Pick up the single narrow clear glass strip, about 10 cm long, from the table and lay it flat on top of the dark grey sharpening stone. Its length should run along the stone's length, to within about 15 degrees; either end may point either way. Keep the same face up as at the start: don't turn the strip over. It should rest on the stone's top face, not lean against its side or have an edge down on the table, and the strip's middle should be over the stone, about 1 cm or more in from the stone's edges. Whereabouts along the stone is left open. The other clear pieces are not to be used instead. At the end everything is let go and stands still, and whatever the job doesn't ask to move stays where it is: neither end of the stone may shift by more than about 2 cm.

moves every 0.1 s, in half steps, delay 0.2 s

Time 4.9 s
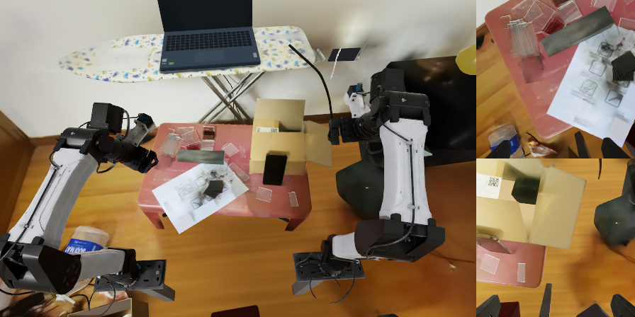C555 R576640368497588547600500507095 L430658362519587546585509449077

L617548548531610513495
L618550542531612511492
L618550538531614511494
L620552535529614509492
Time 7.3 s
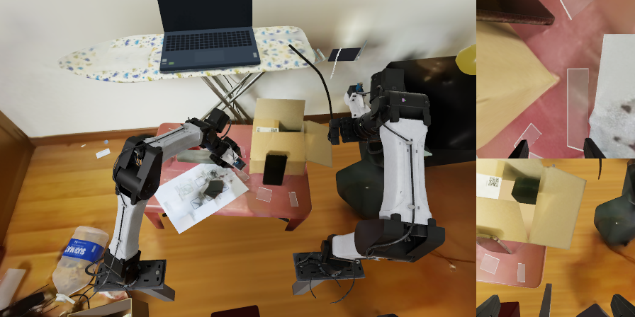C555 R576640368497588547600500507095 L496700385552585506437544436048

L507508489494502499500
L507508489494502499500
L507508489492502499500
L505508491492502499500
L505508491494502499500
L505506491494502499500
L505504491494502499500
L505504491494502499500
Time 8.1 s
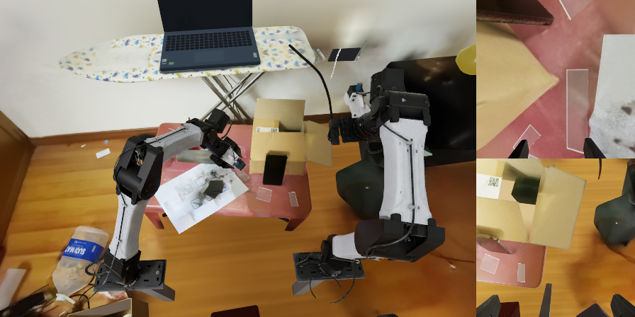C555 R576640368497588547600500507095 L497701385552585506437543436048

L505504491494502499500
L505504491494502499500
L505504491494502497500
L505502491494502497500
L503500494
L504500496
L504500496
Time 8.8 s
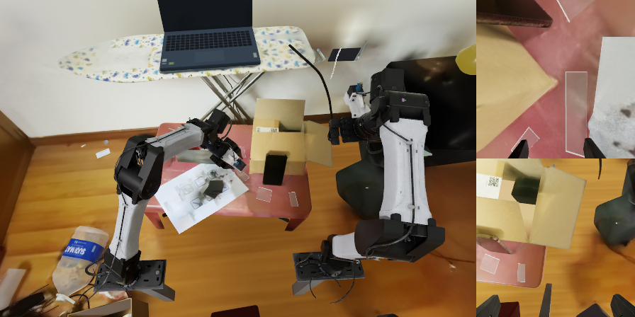C555 R576640368497588547600500507095 L497702385553585504437543435048

L502500496
L506508495498500498466
L510516495498500498466
L513534493498500498474
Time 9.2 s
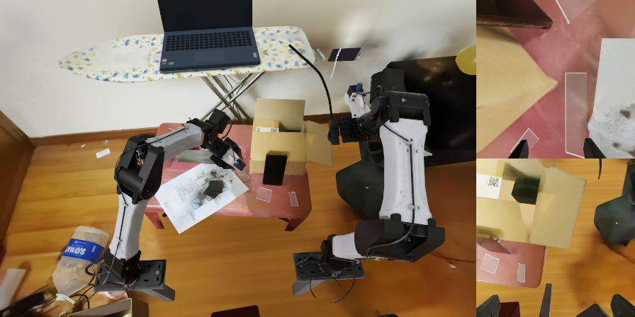C555 R576640368497588547600500507095 L497702385553585504437543435040

L515550491498500500491
L511562491
L505566493
L502556498
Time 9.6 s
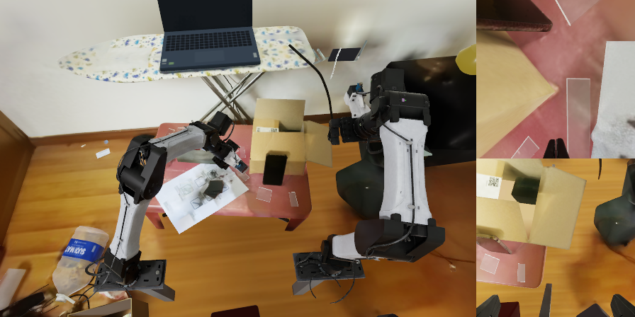C555 R576640368497588547600500507095 L500706384553584504436543437003

L498548500
L498532500
L498528498
L491530491496496502500
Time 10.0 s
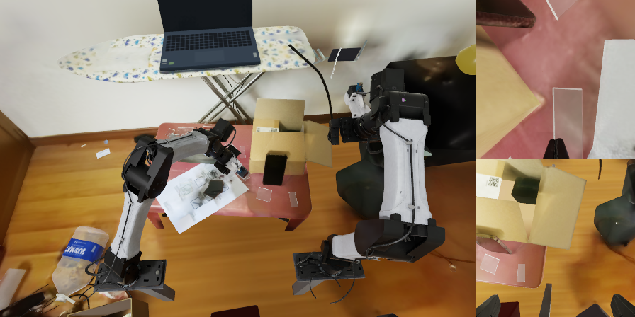C555 R576640368497588547600500507095 L500712384554584504436544437003

L487532485494496503500
L476538476492496505500
L465544465491496507500
L454546456491496509500
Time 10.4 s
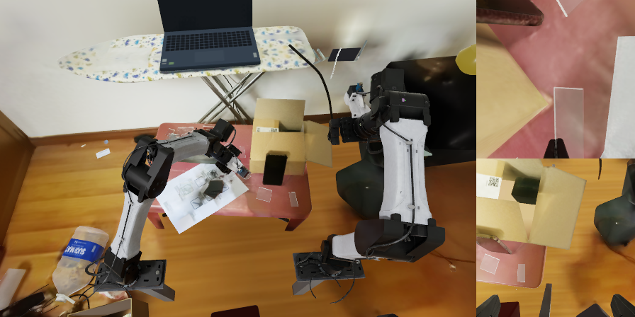C555 R576640368497588547600500507095 L502712385557582506438548439003

L445548447487496511500
L440550441483496516500
L436550439484496518500
L439550447482496518500
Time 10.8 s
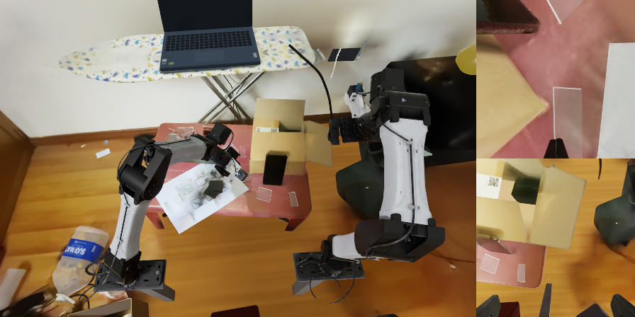C555 R576640368497588547600500507095 L501712383560579509439553441002

L442550453482496520500
L448536462482494520500
L451522466482494520500
L453496470478494526500
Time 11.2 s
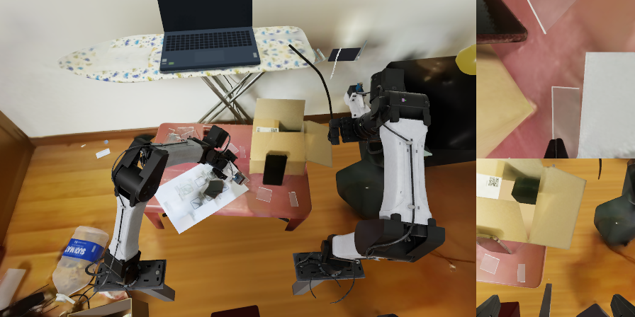C555 R576640368497588547600500507095 L499712380561579508439553441002

L458472478477494532500
L461460487472494547520
L470454497471496553520
L465474495467496557530
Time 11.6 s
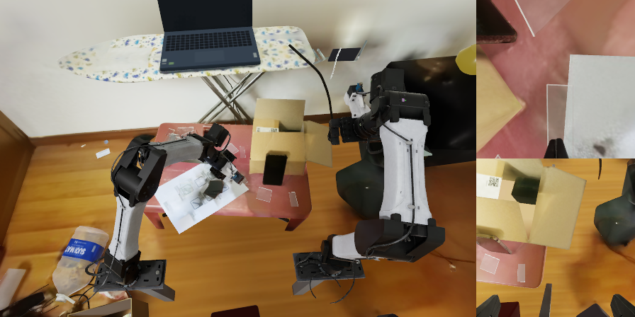C555 R576640368497588547600500507095 L497709378554584503436543437006

L454500476461496560520
L445518465463496554518
L443520465470496543508
L449516466479496530505
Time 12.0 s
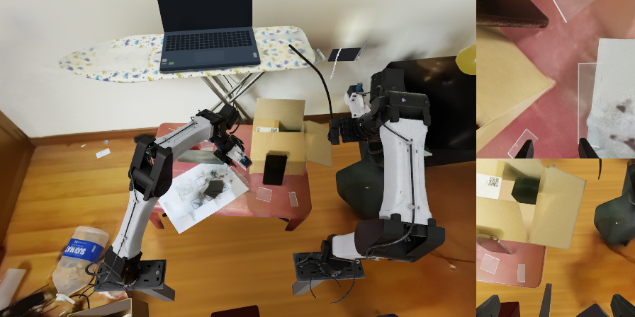C555 R576640368497588547600500507095 L498701385538592497430527433042

L461508473486496519500
L472506482491498513500
L479504490495498511500
L483504491495498509500
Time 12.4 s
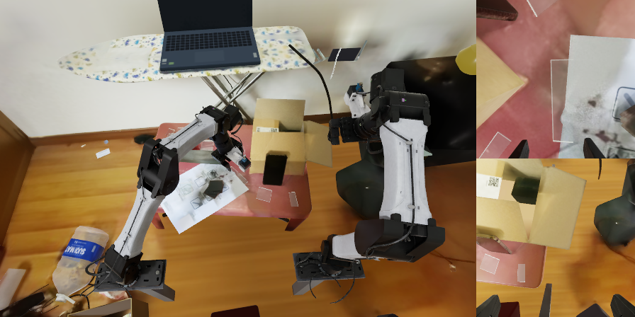C555 R576640368497588547600500507095 L494702382527596489428512431048

L483502493497498508500
L486502495497498506500
L486504497497498506500
L486504497497498506500
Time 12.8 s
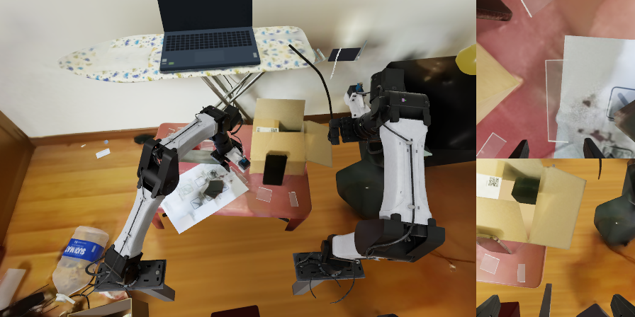C555 R576640368497588547600500507095 L493702381526596488428511431048

L488504497497498506500
L488504495497498506500
L488506495497498506500
L488506495497498506500
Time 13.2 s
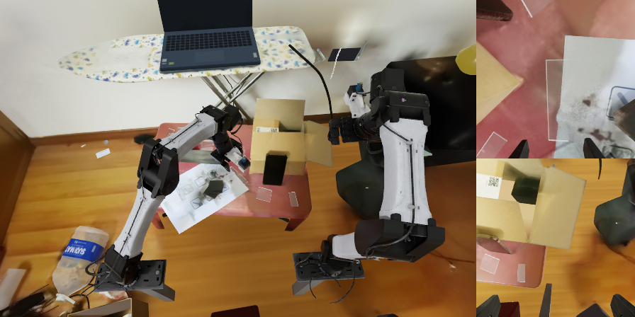C555 R576640368497588547600500507095 L493702381526596488428511431048

L488506495497498506500
L488506495497498506500
L486506495497498506500
L486506495497498506500
L488506495497498506500
L489506495496498504500
L489506495
L492506497
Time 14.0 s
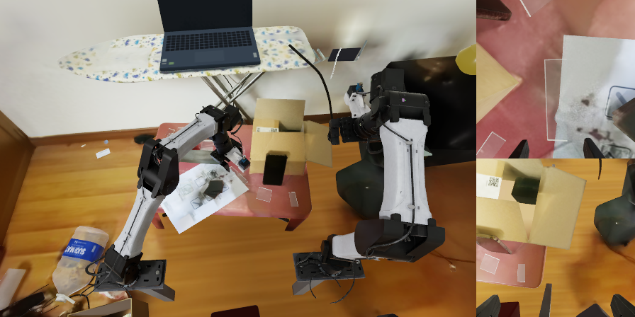C555 R576640368497588547600500507095 L493702381525596488428510431048

L491506495
L491506495
L491506495
L491506495
L492512499497498506500
L490518503497498506500
L491530507495500509500
L493536509493500511500
L493538509491500511500
L490540503489500513500
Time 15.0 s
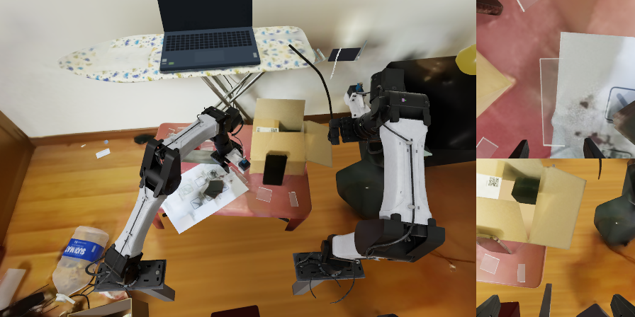C555 R576640368497588547600500507095 L492705381523596486428507431048

L488540497489502513500
L488538495489502513500
L487536493491502511500
L487538491493502509500
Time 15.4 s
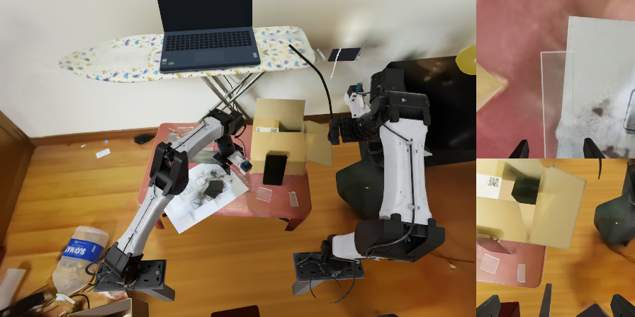C555 R576640368497588547600500507095 L493712383518597482428501431048

L487546489495502507500
L487552489495502507500
L487552491495502507500
L487554491493502509500
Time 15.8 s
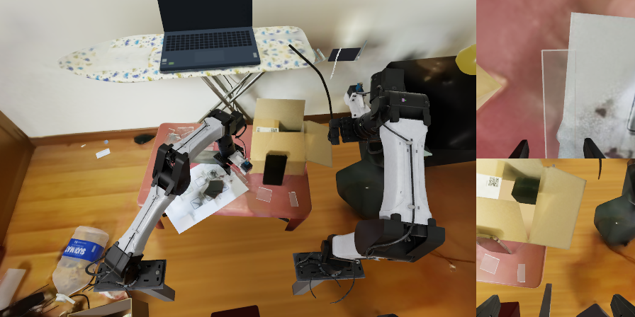C555 R576640368497588547600500507095 L493713383518597482428500431048

L487554489493502509500
L487554489493502509500
L487554489493502509468
L487554491493500509468
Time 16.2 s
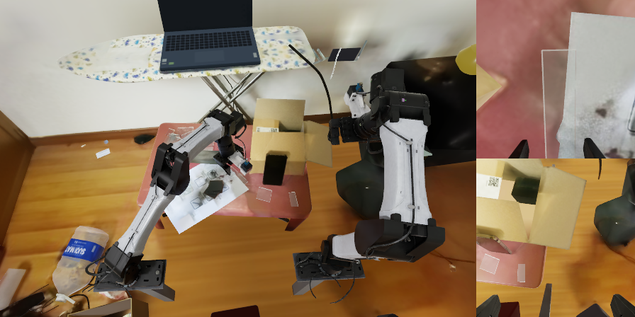C555 R576640368497588547600500507095 L493713383518597482428501431048

L485554489491502509481
L483554487491500511492
L483552487491502511493
L485554487491502511493
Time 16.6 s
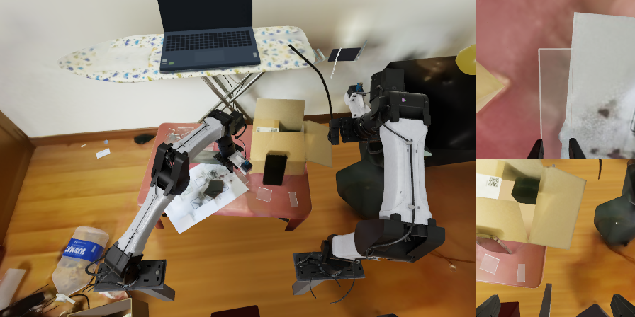C555 R576640368497588547600500507095 L493713384519597482428502431024

L485524491495502507490
L489492493498502502490
L489494493
L489496493
L489496493
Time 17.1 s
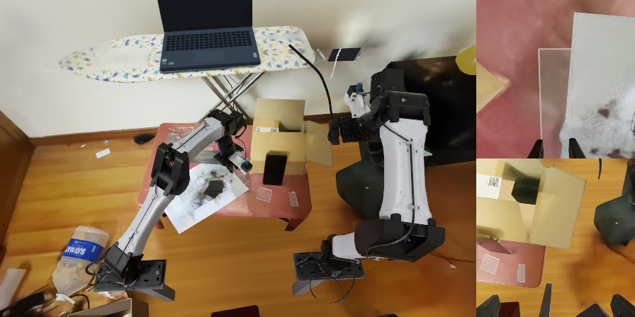C555 R576640368497588547600500507095 L493713384519597482428502431023

L489496493
L489496493
L487496491
L489496493
L489496493
L487484491502500500490
L485474491506500497490
L471446495511500493490
L463416507521502488490
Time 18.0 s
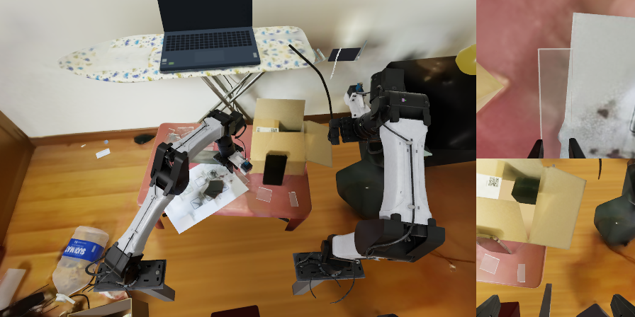C555 R576640368497588547600500507095 L492713382519597482428501431023

L439394532523482486490
L420378553525464484490
L408394569519440486490
L401422565509424489490
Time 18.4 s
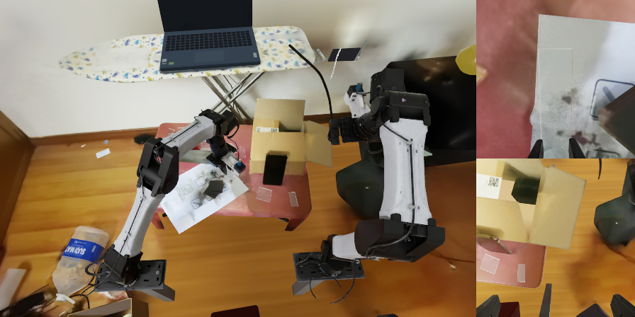C555 R576640368497588547600500507095 L486706381521597485431504428023

L403454561499416494490
L407470557492414497490
L415482556490426499490
L419490556490436501490
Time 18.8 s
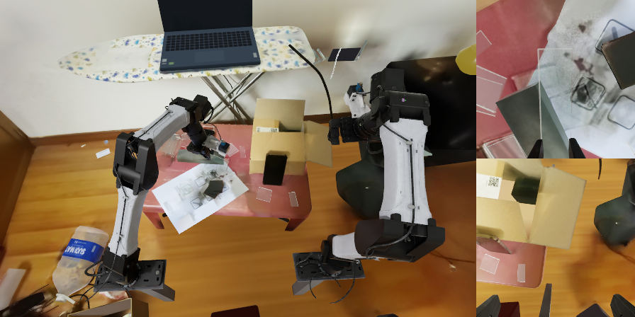C555 R576640368497588547600500507095 L467698392526596497466506406023

L438506544490458503490
L450530527488476503490
L471532509488490503490
L484520503492496503490
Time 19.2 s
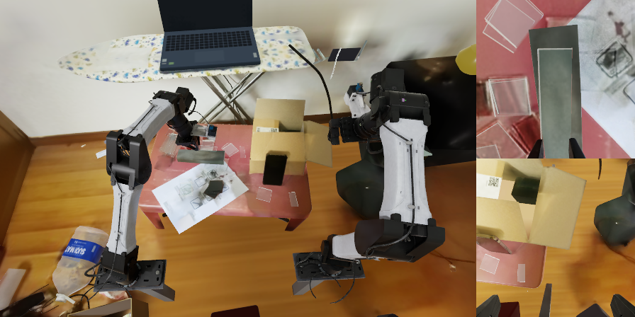C555 R576640368497588547600500507095 L456698400526597500492502400023

L492502505
L495492507
L492490505
L494492505
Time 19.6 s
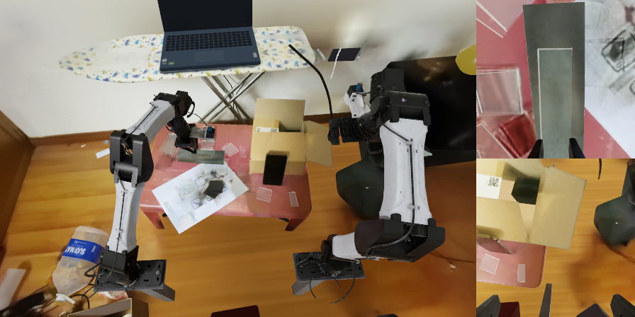C555 R576640368497588547600500507095 L455701400525597496493498400023

L494492505
L495492507
L495492507
L493492507
L495492507
L494494505
L495494507
